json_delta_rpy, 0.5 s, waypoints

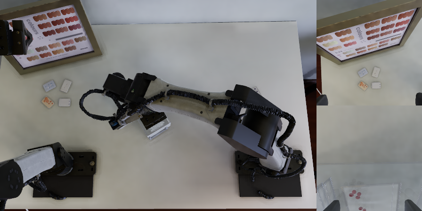R 160 52 26, 3 1 -100, 86 50 3, 69. L 278 350 296, 44 -3 -90, -3 -100 1, 93. Camera 2 0 851, 20 2 -98, -1 -100 -3

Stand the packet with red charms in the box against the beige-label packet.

{"right": {"position": {"x": -0.9, "y": -0.8, "z": -7.9}, "rotation": {"roll": -0.1, "pitch": 0.2, "yaw": 0.0}}, "left": {"rotation": {"roll": 0.0, "pitch": 0.1, "yaw": 0.0}, "grip": 1.00}}
